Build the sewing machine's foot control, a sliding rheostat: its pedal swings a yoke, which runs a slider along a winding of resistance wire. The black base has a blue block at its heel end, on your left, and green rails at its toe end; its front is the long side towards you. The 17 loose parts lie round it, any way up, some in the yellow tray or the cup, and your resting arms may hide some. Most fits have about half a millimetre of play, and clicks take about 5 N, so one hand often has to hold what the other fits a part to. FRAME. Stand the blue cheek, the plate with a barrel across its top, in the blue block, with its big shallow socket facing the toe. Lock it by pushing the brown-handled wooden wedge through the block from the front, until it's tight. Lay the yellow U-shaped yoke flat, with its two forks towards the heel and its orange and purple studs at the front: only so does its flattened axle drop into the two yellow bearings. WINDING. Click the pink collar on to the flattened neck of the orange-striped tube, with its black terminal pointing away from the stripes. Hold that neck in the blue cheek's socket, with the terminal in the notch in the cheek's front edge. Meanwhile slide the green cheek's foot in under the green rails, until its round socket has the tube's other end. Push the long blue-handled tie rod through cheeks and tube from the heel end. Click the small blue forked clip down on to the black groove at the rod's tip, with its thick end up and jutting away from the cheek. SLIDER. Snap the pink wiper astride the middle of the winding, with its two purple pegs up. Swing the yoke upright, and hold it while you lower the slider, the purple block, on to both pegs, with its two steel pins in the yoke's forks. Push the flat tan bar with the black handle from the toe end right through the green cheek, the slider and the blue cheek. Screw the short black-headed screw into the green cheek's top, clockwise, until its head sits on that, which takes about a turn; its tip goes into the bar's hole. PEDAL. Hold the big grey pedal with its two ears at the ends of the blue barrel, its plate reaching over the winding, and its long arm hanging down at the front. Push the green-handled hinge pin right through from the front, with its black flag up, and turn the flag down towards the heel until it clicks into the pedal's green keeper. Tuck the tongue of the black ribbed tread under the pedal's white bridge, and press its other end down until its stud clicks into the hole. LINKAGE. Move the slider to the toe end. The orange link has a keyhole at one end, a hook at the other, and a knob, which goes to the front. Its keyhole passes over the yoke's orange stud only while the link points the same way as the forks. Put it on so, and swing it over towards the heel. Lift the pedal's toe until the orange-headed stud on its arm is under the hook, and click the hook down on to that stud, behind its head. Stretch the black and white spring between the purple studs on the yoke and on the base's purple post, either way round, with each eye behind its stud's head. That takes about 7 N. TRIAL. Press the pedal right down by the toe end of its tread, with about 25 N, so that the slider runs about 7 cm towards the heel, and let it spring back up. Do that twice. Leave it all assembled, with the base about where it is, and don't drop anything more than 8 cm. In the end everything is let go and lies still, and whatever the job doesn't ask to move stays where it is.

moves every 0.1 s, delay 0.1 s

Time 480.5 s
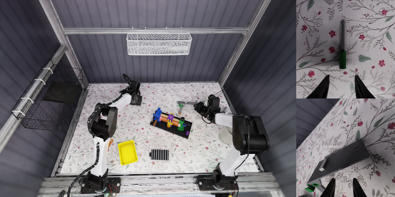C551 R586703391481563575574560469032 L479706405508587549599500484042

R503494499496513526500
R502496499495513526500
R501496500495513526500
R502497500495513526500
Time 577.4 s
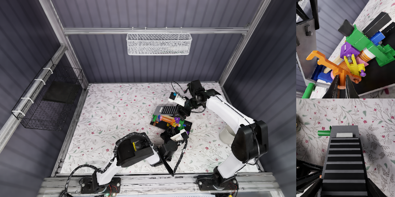C551 R542678365448583520539502592072 L536698351523510597558578478013

L496497502496503491490
L497497501497503495490
L498497501498503497490
L498498501498503497490
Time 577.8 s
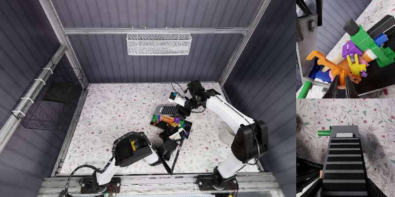C551 R542678365448583520539502592072 L535697351524512596564573475013

L498498501499503498490
L499498501
L499498500
L499498500
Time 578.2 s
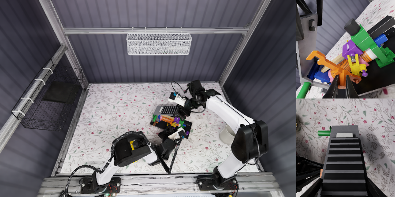C551 R542678365448583520539502592072 L535697351527513595564571472013

L499498500
L500498500
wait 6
L496499502501499498509
L491499504501499497500
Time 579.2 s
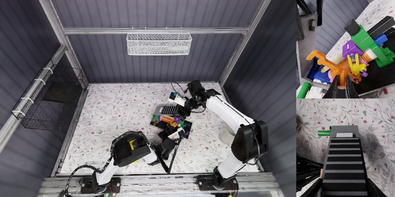C551 R542678365448583520539502592072 L535697351528513595564571472013

L488501506501498497500
L485503507
L484504507500497499500
L482506508500495500500
